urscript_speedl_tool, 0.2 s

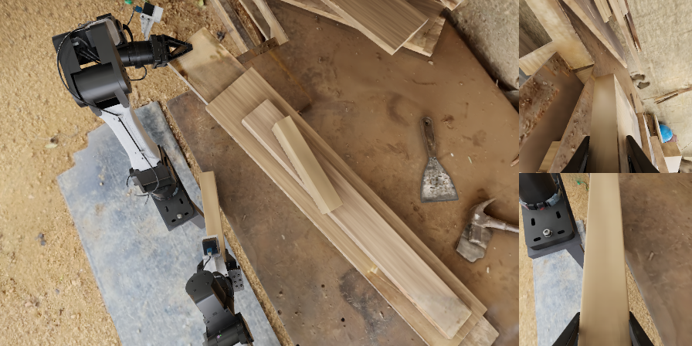R -98 942 40, -13 71 70, 99 1 17, 40. L -186 890 551, 93 27 26, 35 -88 -32, 34. Camera 1004, 0 97 25, 100 0 0

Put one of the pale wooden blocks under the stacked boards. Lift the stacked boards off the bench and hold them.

speedl(in_tool([0.076, -0.037, 0.129, -0.32, -0.16, 0.32]), a=5) # right
rq_move(255) # right
speedl(in_tool([0.002, -0.002, 0.002, 0.00, 0.00, 0.00]), a=5) # left
rq_move(255) # left
